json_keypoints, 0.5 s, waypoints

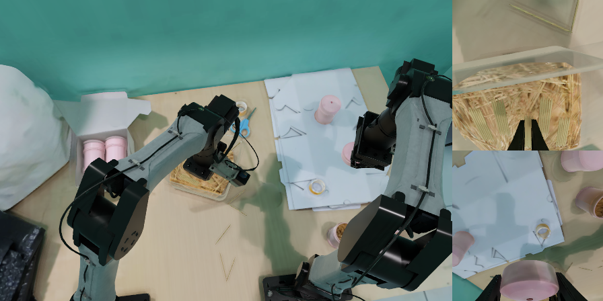R 258 -365 182, 3 7 -100, -90 43 1, 56. L 311 -28 48, -2 2 -100, -81 59 3, 9. Camera 14 -44 849, 39 -5 -92, -12 -99 0
{"right": {"points": [254.9, -373.7, 301.7, 292.7, -381.5, 181.8, 223.8, -348.4, 182.3]}, "left": {"points": [313.3, -30.8, 167.6, 299.5, -20.0, 48.1, 322.7, -37.0, 47.3]}}

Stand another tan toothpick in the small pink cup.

{"right": {"points": [255.0, -373.4, 301.8, 290.2, -379.9, 181.9, 226.6, -349.4, 182.3]}, "left": {"points": [298.0, -45.8, 250.0, 295.1, -54.0, 129.7, 316.7, -67.9, 132.9]}}
